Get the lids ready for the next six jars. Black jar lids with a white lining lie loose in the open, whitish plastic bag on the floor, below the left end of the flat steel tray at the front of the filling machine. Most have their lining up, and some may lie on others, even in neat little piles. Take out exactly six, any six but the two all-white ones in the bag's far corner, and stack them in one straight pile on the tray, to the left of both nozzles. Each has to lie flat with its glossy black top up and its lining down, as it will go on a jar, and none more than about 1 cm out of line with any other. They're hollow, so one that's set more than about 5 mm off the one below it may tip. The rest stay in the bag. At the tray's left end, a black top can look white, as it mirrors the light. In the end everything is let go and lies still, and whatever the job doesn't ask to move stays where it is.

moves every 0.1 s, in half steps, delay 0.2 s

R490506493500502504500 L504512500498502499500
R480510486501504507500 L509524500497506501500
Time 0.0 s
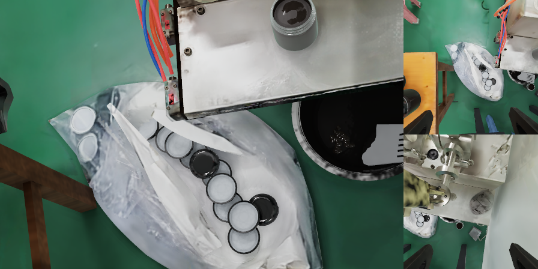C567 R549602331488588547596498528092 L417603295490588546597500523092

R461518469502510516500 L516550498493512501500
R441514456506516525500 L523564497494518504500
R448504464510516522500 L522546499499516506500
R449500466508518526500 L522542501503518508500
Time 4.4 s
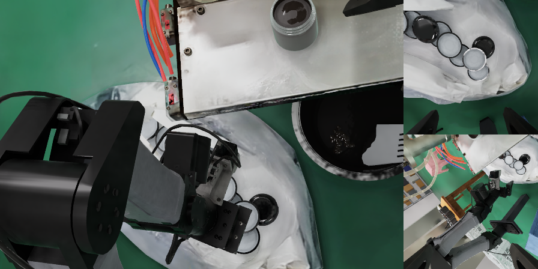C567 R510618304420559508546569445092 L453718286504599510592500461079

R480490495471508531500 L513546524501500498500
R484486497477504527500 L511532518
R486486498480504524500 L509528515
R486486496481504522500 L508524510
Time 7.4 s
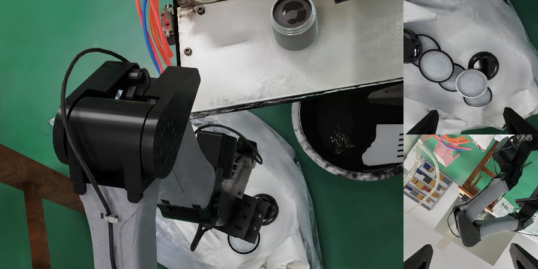C567 R506617305408539503524561424092 L456732291504599511592500460079

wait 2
L500508500501498498500
L501516503
L503534503501492498500
L506544511503486497500
L508548517505486498500
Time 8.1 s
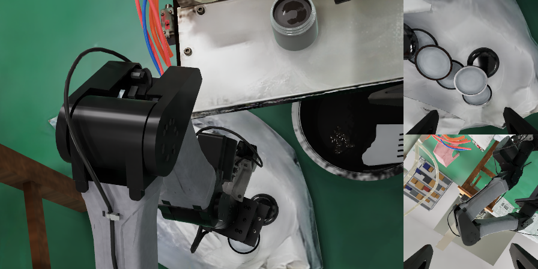C567 R506617304408539502524561424092 L456734289504600509592500461079

L507542523510486498500
L506534525512490499500
L508524526512492499500
L509520524510496498500
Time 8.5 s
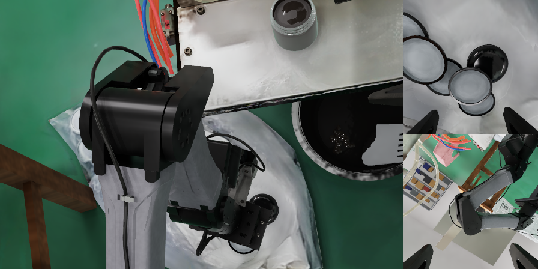C567 R506617304408539502524561424092 L455743287503600506595499468079

L509518524510498498500
L508518521510498498500
L508518517507498499500
L506516516507500499500
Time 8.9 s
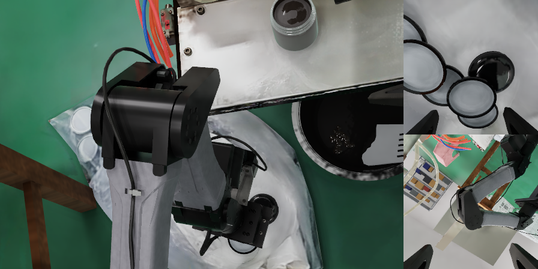C567 R506617304408539502524561424092 L456746289503600508595499470079

L507514519507500499500
L506508516507500499500
L507504514507500499500
L507502514507500499500
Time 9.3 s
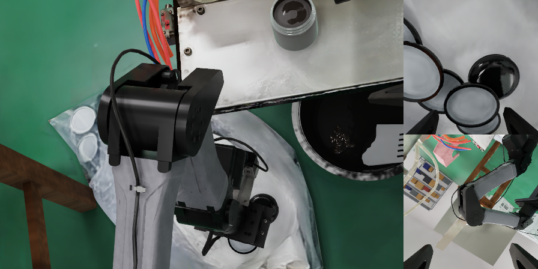C567 R506617304408539502524561424092 L456748289503600508595499470079

L507502514507502499500
L505502513507502499500
L505502513507502499500
L506500511505502498500
L505500509
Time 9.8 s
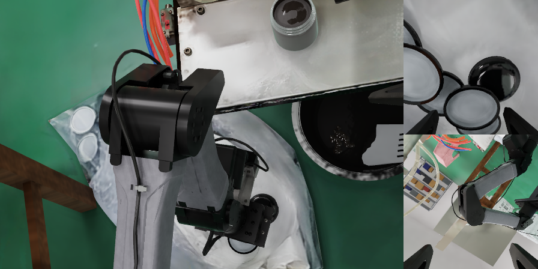C567 R506617305408539503524561424092 L456749289503600509596499470079

L502500505
hold
hold
hold
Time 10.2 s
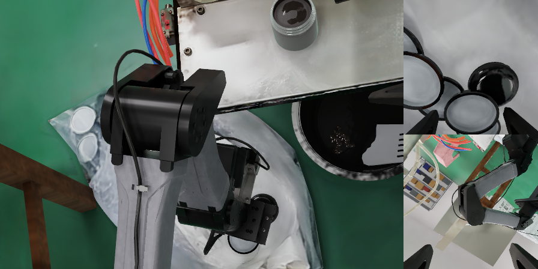C567 R506617305408539503524561424092 L456749291504599511595500470079

hold
L501500498500500500494
L501500498500500500494
L501500498500500500488
L501500498500500500488
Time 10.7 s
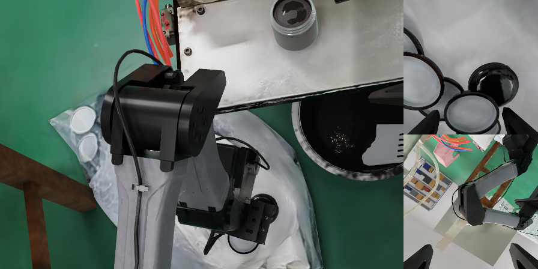C567 R506617305408539503524561424092 L456749291504599511595500470075

L501500498500500500488
L501500498500500500488
L499500497500500500488
L499500497500500500488
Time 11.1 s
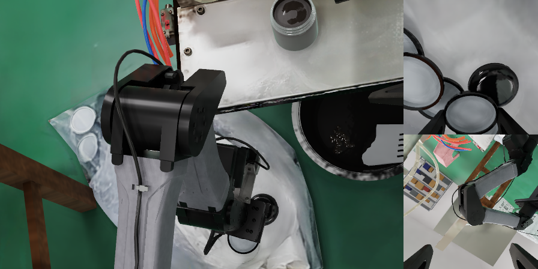C567 R506617305408539503524561424092 L457749291504599511595500470060

L499500497500500500494
L499500497500500500494
L500492500500500500494
L500486500500500500504
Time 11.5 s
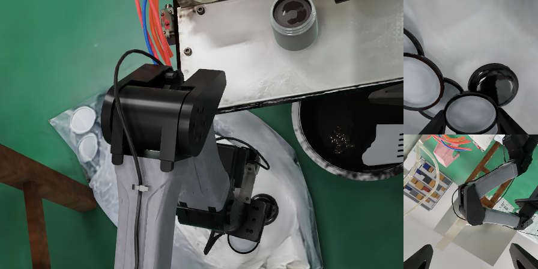C567 R506617305408539503524561424092 L457749291504599511595500470059

L499464502
L500444500
L506408505507498490500
L513384515516496479500
L524366506521494468500
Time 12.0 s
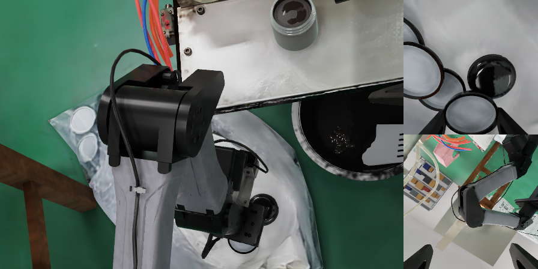C567 R506617305408539503524561424092 L456745289504599511595500470059

L534360502523494458500
L545356507526492452500
L554352516529494450500
L562350519528494447500
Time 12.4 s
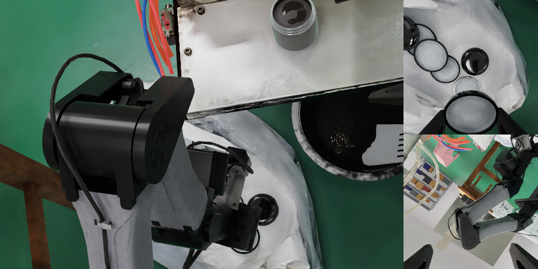C567 R506617305408539503524561424092 L458726286514597518595491471059

L562350513527494446500
L561354506520494446500
L560358499516496446500
L558362493511498446500
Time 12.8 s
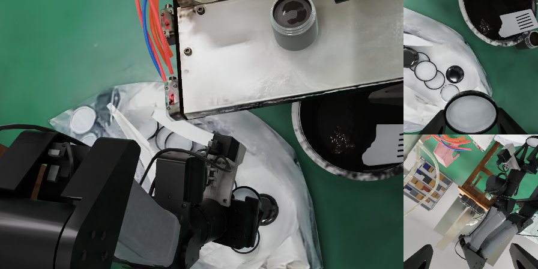C567 R506617305408539503524561424092 L466703288535587535592476469059

L558366489509500445500
L556368488508502444500
L556370488506504443500
L555368494506506443500
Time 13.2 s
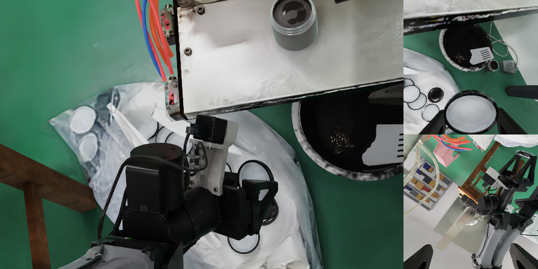C567 R506617305408539503524561424092 L474680292553570547585460465059

L554360502508508442500
L552348515513510442500
L552330526519510443500
L538364522518510455500
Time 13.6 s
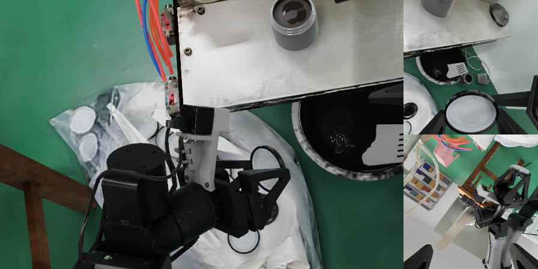C567 R506617305408539503524561424092 L481664292568553550573442463059

L538352524522510455500
L538340524526510452500
L531354523529510460500
L535336520532512458500
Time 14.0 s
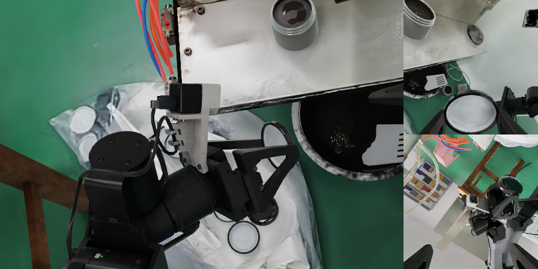C567 R506617305408539503524561424092 L486648295578536551558428462059

L536324516531514455500
L532348512528512462500
L535356509527514464500
L540372505521514463500
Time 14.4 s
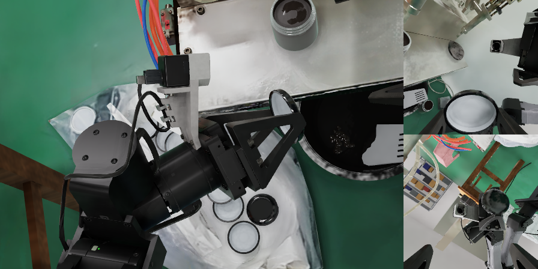C567 R506617305408539503524561424092 L490632299584518551544422456059

L538394504518514471500
L531410503521510479500
L523426504520506485500
L516436503520504489500
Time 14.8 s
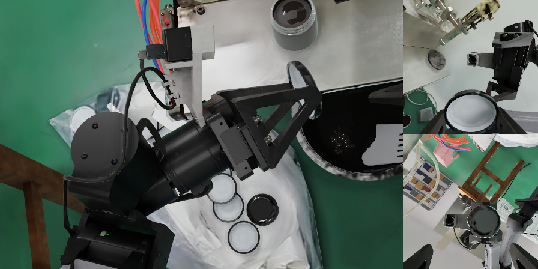C567 R506617305408539503524561424092 L495625300587508548533418454059

L508440506519502491500
L504440506519500491500
L502442505519500493500
L500444504520500494500
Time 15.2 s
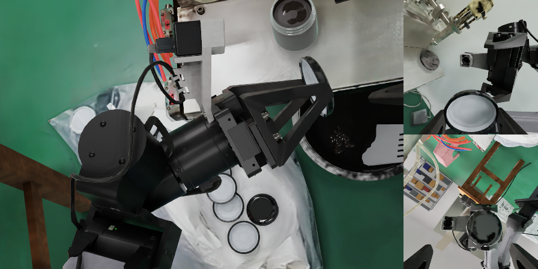C567 R506617305408539503524561424092 L498623300589506546530417453059

L500444504520500494500
L499452502518500495500
L498466499512500497500
L499480497508500497500
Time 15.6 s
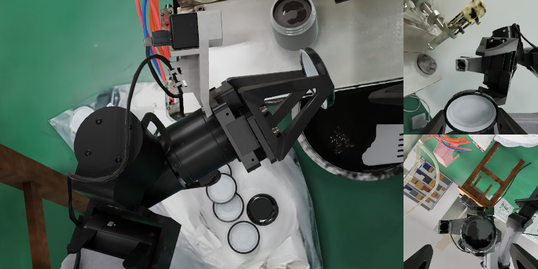C567 R506617305408539503524561424092 L498619301589502546528419448059

L499488497
L498496499
hold
hold
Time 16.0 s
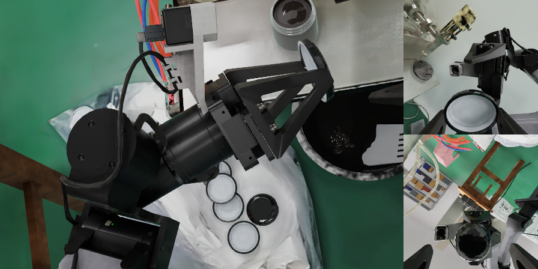C567 R506617305408539503524561424092 L498616301589499546527421445059

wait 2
R493500497
R488498492
R476498485
R468500483501500498500
R467506485
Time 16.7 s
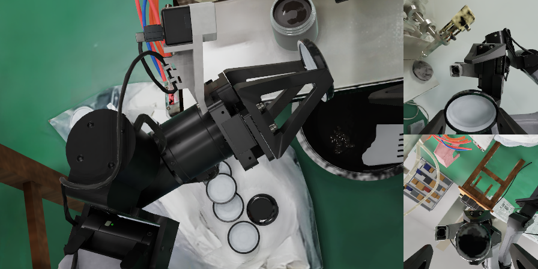C567 R505616304408539503523561424092 L498616301589499546527421445059

R473514492497502497500
R478518499495504496500
R478518499497504497500
R478518499
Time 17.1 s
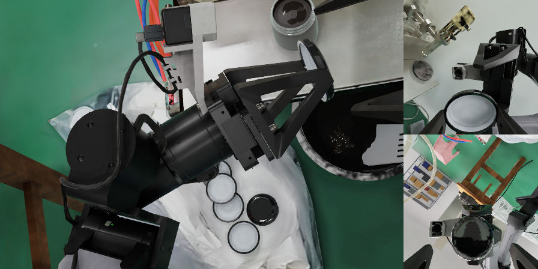C567 R501614301408540502525562426092 L498616301589499546527421445059

R481516498
R482514501
R484516502
R486516502
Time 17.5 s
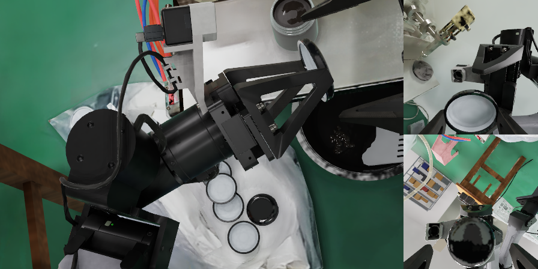C567 R499614300409541503525561425092 L498616301589499546527421445059

R490516502
R492516503
R495516502
R495516502
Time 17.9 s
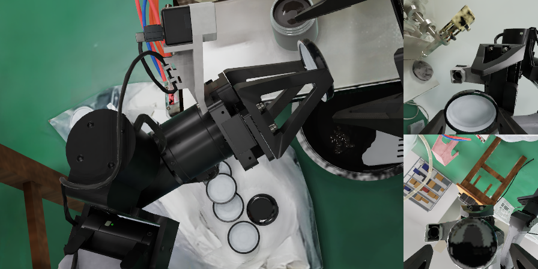C567 R497614300409541503524561424092 L498616301589499546527421445059

R493516501
R495514502
R497508503
hold
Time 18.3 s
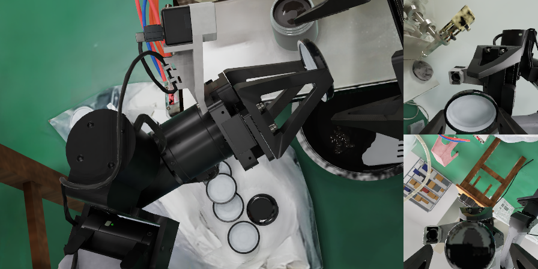C567 R497616300409541503525560424092 L498616301589499546527421445059

hold
hold
hold
hold
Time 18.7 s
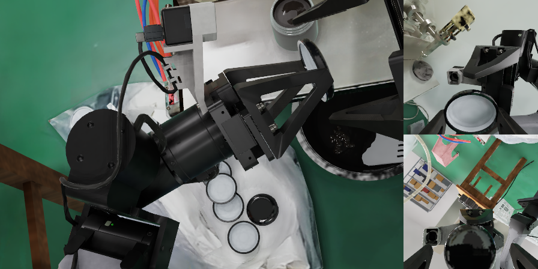C567 R497616300409541504524561425092 L498616301589499546527421445059

R501500498498500499494
R501500498498500499494
R501500498498500499488
R501500498498500499488
R501500498498500499488
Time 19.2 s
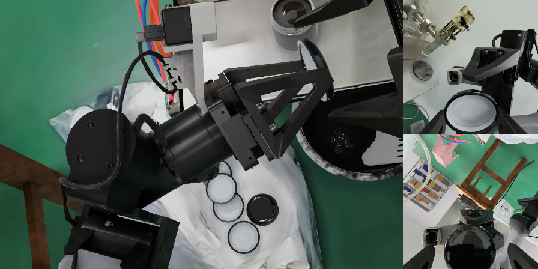C567 R497616300409541504524561425085 L498616301589499546527421445059

R501500498498500499488
R501500498498500499488
R501500498498500499488
R501500498498500499488
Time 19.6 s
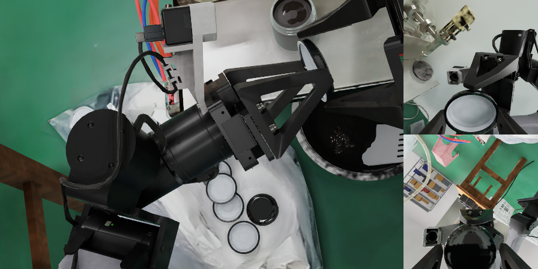C567 R497616300409541504524561425066 L498616301589499546527421445059

R501500498498500499488
R501500498498500499488
R501500498498500499494
R501500498498500499494
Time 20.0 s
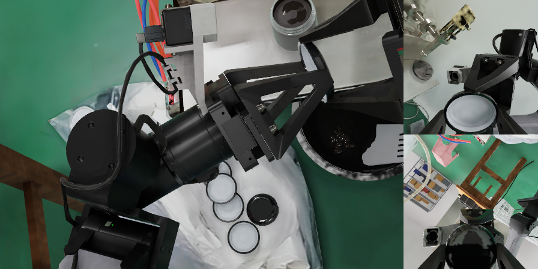C567 R497616300409541504524561425059 L498616300589499545527421445059

R501500498498500499494 L500500500500500500522
R501500498498500499504 L500500500500500500522
L500500500500500500514
R498496504
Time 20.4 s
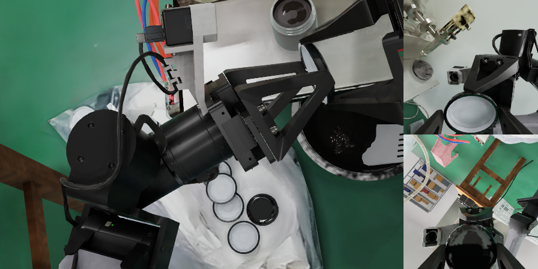C567 R497617300409542503525560424059 L498616300589499545527421445073

R498494504
R498494505
R506494507 L493500497
R513494510506498501500 L485498493
R517498512511496494500 L461502485500498504500
R516502509518490489500 L437508478501498507500
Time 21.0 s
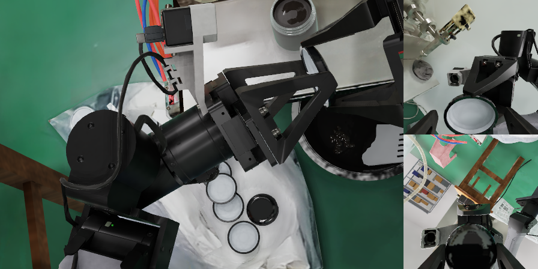C567 R497617299409542503525559423059 L498616300589499546527421445080

R509508504523486482500 L442544478501500518500
R507514503527486479500 L461578480499506526500
R507520503529486476500 L479604484497510531500
R500526500527486475500 L482612485498512534500
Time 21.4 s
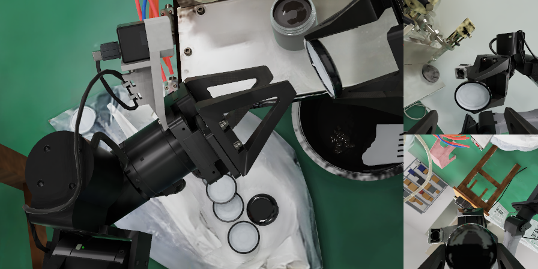C567 R499617301412548503532564430059 L488617298587501550533425443080

R496528500527486475500 L484614486497512536500
R493530501527486475500 L486616487499512537500
R496524505522490479500 L491592487498510528500
R494524508522492479500 L488594483498512528500
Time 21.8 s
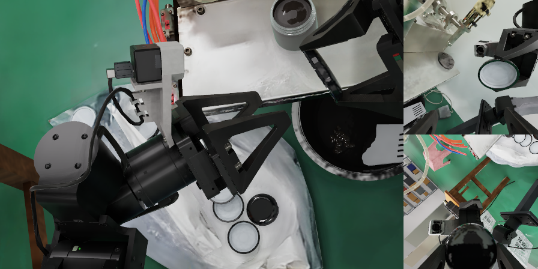C567 R498619300417556503543567440059 L486630298587513548543430442080

R491526509525492478500 L486596483498512528500
R487528509528488477500 L482606481497512531500
R490520513525492483500 L488588479496510524500
R487520518527492484500 L483586479497510525500
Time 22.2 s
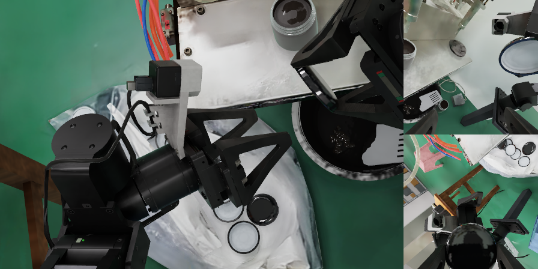C567 R496624299424565503555567450059 L483644297585527545551438440080

R482520520530492483500 L478592481498510530500
R476524520533488480500 L471606482498508534500
R481518522529492485500 L477586483497508527500
R482518525531492485500 L476584480498508528500
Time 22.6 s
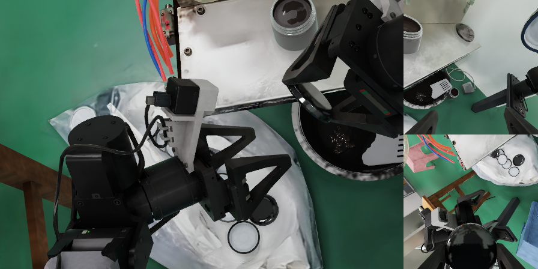C567 R494628298431572504564564459059 L481656295583538541556445438080

R481520527532492484500 L472588479498510530500
R474526523532490482500 L467602476496510533500
R480520524528492486500 L471586476494508528500
R480520526531492485500 L471584476496510529500
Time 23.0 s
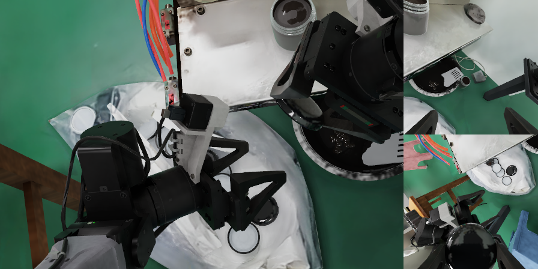C567 R491632298437578507572561469059 L477668294578549539561454435080

R480524526532492484500 L469586477498510530500
R474532523533490480500 L463598475494510532500
R480526524529492485500 L468578479497510525500
R477534527535490481500 L470566484500510524500
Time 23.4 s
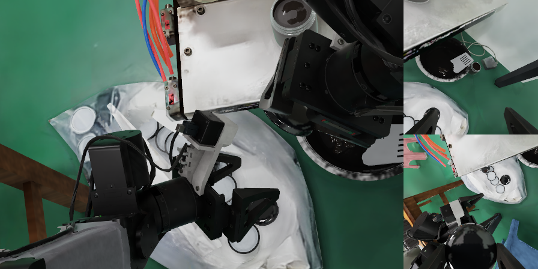C567 R488636298444582512579557479059 L473680291571561535565462434080

R472544527539488476500 L470564489503510523500
R462562525543484469500 L469568486500510524500
R463568529546484466500 L469570486500510524500
R465572534549484465500 L469562490501510522500
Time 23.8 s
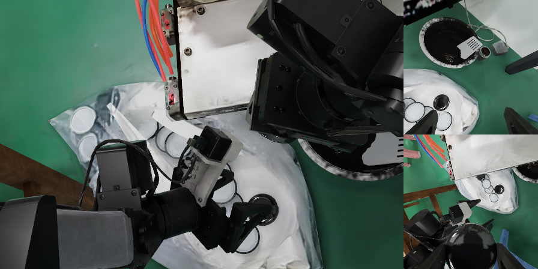C567 R483642298452586518587550493059 L469690289565569532566469432080

R463570538549484465500 L470560493502510521500
R461574542550482463500 L472554494503510519500
R457574546550482463500 L475548497503510517500
R468542542541488477500 L481532503503508512500
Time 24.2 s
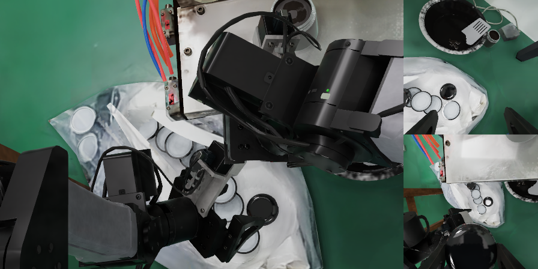C567 R478653298464589528593535509059 L465698287559575529566475429080

R459532552540488481500 L483528503502506510500
R455524556538488484500 L485526504500504509500
R454530554536488483500 L486528502499504508500
R466532551532488482500 L489526500498504505500
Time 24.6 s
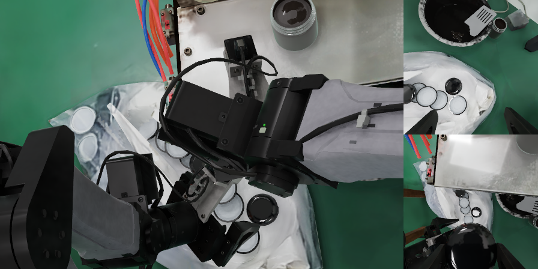C567 R472663303475588540596517522059 L463703286554579529565482427080

R475522550529490485500 L489522500
R474512552525492487500 L492518499
R479510547522492490500 L492516499497502503500
R486510542519494491500 L495516498
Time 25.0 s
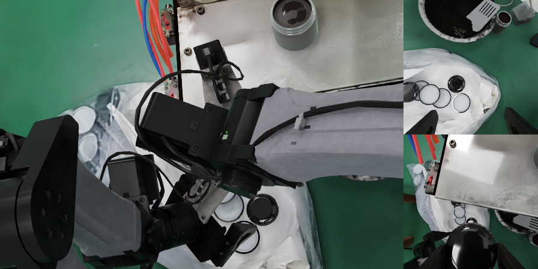C567 R468669307479587546595508529059 L462705287553580529565484426080

R494510537517496492500 L495516498
R496508538514500493500 L497516497494502499500
R495506540511500494500 L497514497494502499500
R494506541511502496500 L496514494
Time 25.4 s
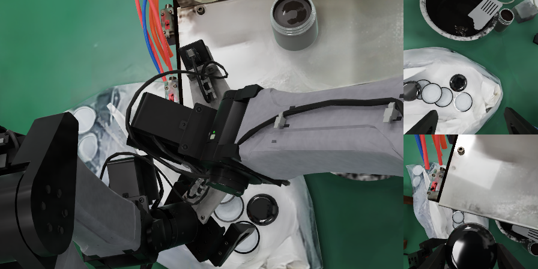C567 R465670309480585549594503533059 L461706287551581529565486425080

R498508543511502496500 L497516492494502499500
R503508537511504496500 L498516490494502499500
R504508530509502495500 L497514492494502499500
R504504526509502495500 L498512495
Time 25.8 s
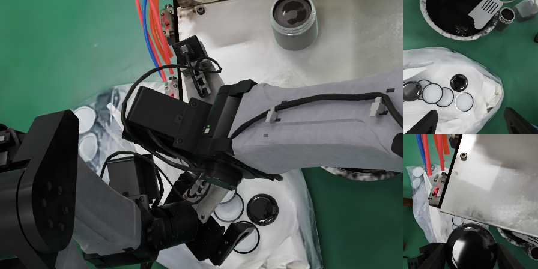C567 R464671311480585549594503534059 L461706287551581529565486425080

R504504526509504495500 L498510495494500499500
R506504527508504497500 L498510495494500499500
R508506526509504495500 L499510493494500499500
R508506521508504497500 L500508491494500499500
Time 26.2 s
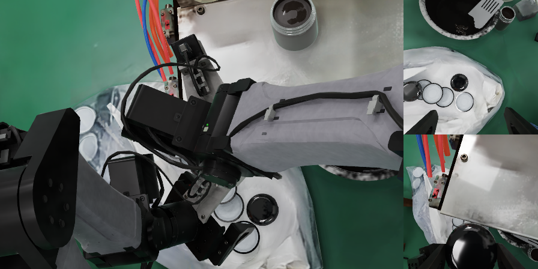C567 R463671312480584550594502534059 L461707287551581529564486425080

R505504513505502498500 L500504491
R501502507 L501502494
R503502503 L501500494
L502500495
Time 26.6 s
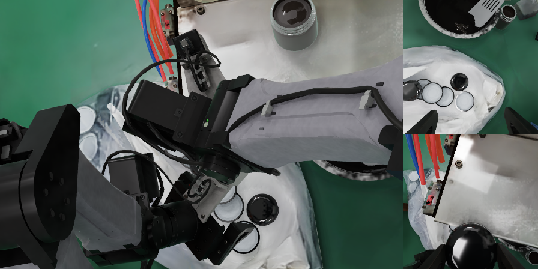C567 R464671315481583553594500533059 L460708287551581528564486425080

R503504499 L502500496
R503504497
R503504497
R503504497
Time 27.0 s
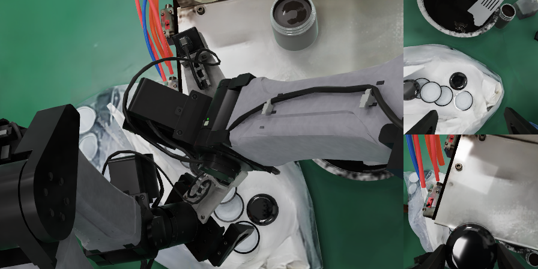C567 R464671315481583553594500533059 L460708287551582527564485425080

R503504497
R503504497
R503504497
R490500522
R478498545
R476494544
R467486544
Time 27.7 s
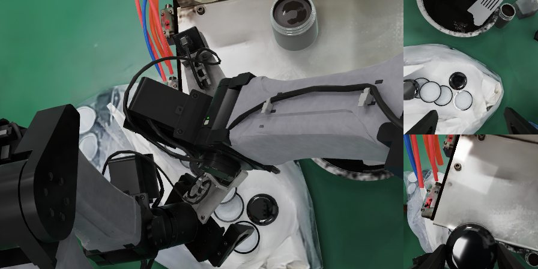C567 R464672317482583553595499533059 L460708286551582527564484425080

R467486533499494502500
R465490534497494501500
R473496530496494500500
R479496517493494501500
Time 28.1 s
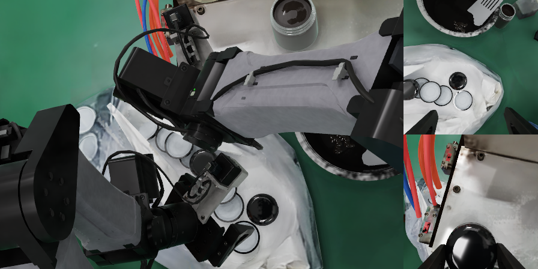C567 R461672325483582555595499531059 L460708286551582527564484425080

R483504503493494501500
R486510498493494501500
R485514495493494501500
R484512497494496504500
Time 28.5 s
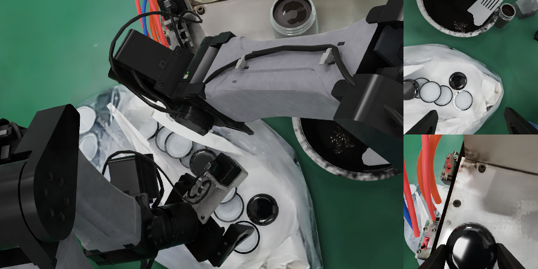C567 R459672329483581556595498531059 L460708286551582527564484425080

R484510497496496505500
R483508499495496506500
R483510499495496506500
R484508497495496506500
